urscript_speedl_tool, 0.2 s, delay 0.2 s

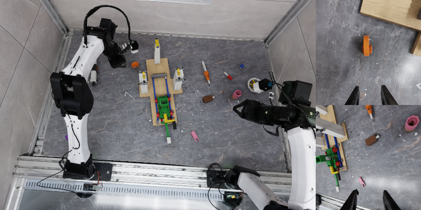R 319 630 211, -34 85 40, 90 41 -12, 39. L -162 750 491, 26 96 14, 41 2 -91, 31. Camera 829, 1 94 34, 100 -1 0

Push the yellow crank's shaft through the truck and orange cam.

speedl(in_tool([-0.002, 0.001, 0.001, 0.00, -0.01, 0.00]), a=5) # right
rq_move(148) # right
speedl(in_tool([0.001, -0.001, -0.002, 0.00, 0.00, 0.00]), a=5) # left
rq_move(169) # left
